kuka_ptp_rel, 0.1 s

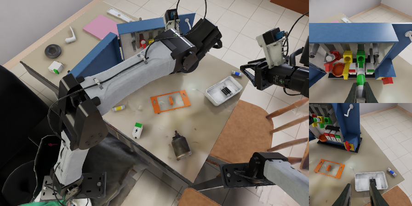R joints -4 53 55 -41 -24 -18, 283 -263 251, 74 35 -57, 43 -90 0, 30. L joints -55 121 119 -56 -49 -51, 390 -27 235, 82 15 -55, 18 -98 0, 14. Camera -60 53 693, 46 -5 -88, -6 -100 2

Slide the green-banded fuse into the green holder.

R: GRIP(29.5)
L: PTP_REL {A1 0.53, A2 0.32, A3 -0.05, A4 0.80, A5 0.33, A6 0.48}
L: GRIP(0.0)
